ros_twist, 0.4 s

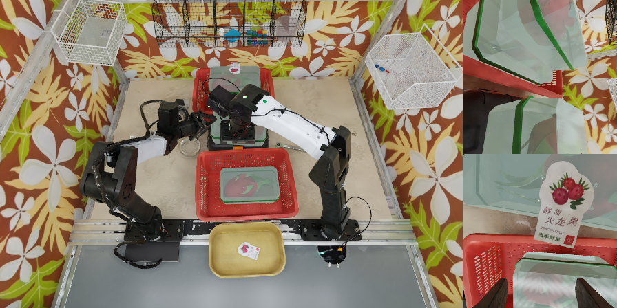R 257 21 194, 19 9 -98, 6 -100 -8, 61. L 371 111 145, 53 -76 -38, -3 -46 89, 47. Camera -185 27 887, 49 1 -87, 0 -100 -1

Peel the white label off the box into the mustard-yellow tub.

right_twist: {linear: {x: -0.003, y: 0.010, z: -0.016}, angular: {x: -0.02, y: 0.00, z: 0.01}}
right_gripper: {position: 0.061}
left_twist: {linear: {x: 0.004, y: 0.001, z: 0.005}, angular: {x: 0.01, y: -0.05, z: 0.00}}
left_gripper: {position: 0.043}
